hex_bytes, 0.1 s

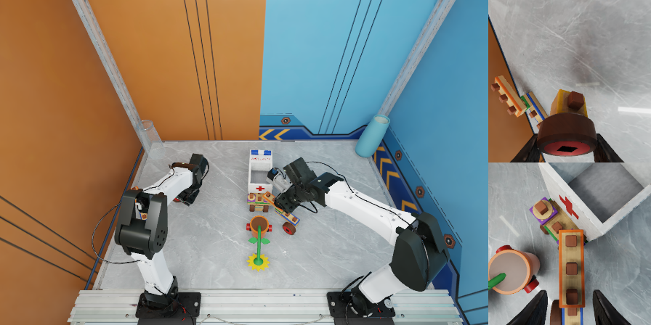R 128 730 442, -35 87 35, 68 -2 73, 45. L -271 788 496, -52 83 22, 78 56 -27, 51. Camera 871, -1 76 65, 100 1 0

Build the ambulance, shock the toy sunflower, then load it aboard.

80080080080080080083B7E68237F683F84D68AE69
